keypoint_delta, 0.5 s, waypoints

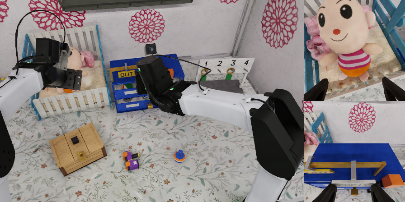R -9 532 581, -15 41 90, 99 -1 17, 57. L -311 590 618, -8 73 68, 99 14 -4, 91. Camera 745, 0 76 66, 100 0 0

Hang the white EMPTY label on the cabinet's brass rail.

R499500522510494504485496499 L500500500504499500495499500
